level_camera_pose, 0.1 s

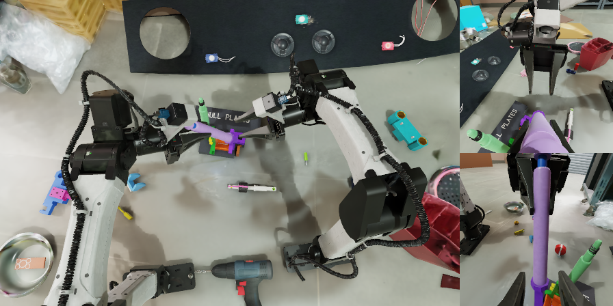R 28 555 242, -95 21 -21, -24 -10 97, 35. L -56 515 218, 90 31 30, 30 6 -95, 21. Camera 829, 0 95 31, 100 0 0
R507639311405521479476490597035 L486629305590531530530506405021

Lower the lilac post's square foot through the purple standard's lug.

R507639311404520478476492597036 L486629304590531530530505405000
